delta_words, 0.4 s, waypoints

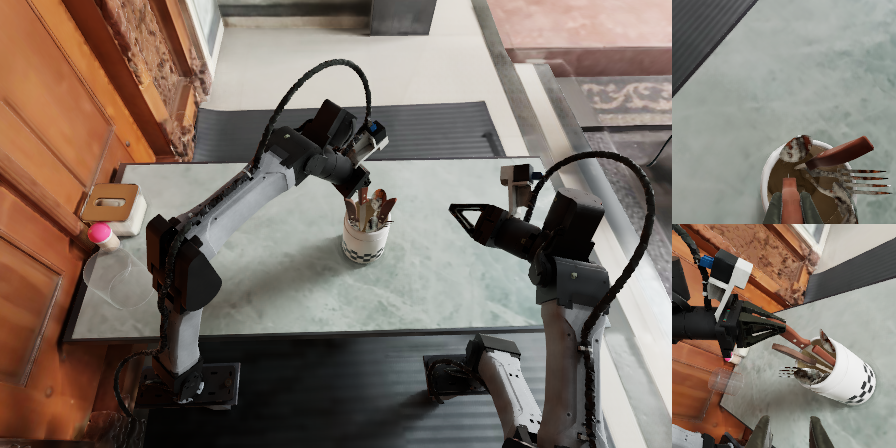R 230 578 374, -66 33 67, 65 70 30, 24. L 68 650 494, 58 76 30, 56 -10 -82, 12. Camera 892, 1 86 51, 100 -1 0

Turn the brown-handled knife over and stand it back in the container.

R left 1 down 7 near 2 tipnear 2 ccw 1 tipleft 1 close 1 L right 8 down 34 away 3 tipaway 2 tipleft 4 close 12
